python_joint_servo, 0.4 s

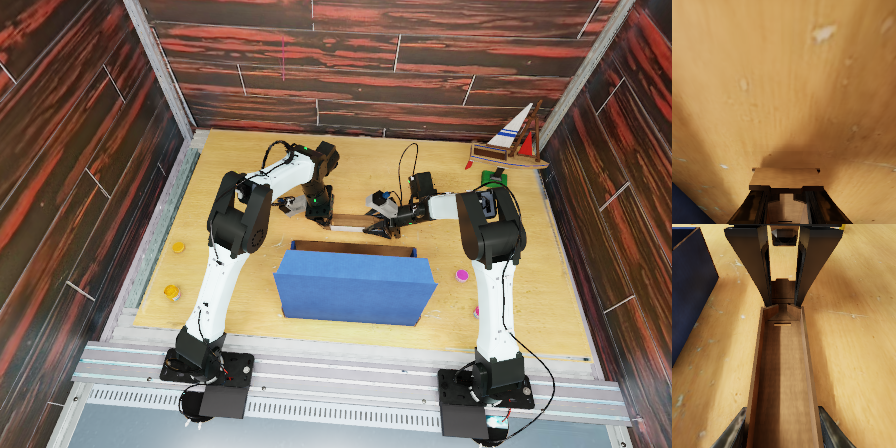R joints 15 135 82 -9 -60 -59, 419 -41 13, -1 89 -45, 100 1 0, 44. L joints -25 136 111 -60 11 -115, 419 77 23, -1 -21 -98, 100 0 -2, 26. Camera -159 16 883, 55 3 -84, 7 -100 1
right.servo_j([0.258, 2.354, 1.428, -0.165, -1.048, -1.038])
right.gripper.move(0.044)
left.servo_j([-0.431, 2.370, 1.930, -1.045, 0.201, -2.015])
left.gripper.move(0.026)

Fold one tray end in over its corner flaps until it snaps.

right.servo_j([0.259, 2.356, 1.428, -0.173, -1.044, -1.037])
right.gripper.move(0.042)
left.servo_j([-0.448, 2.384, 1.951, -1.046, 0.199, -2.024])
left.gripper.move(0.014)
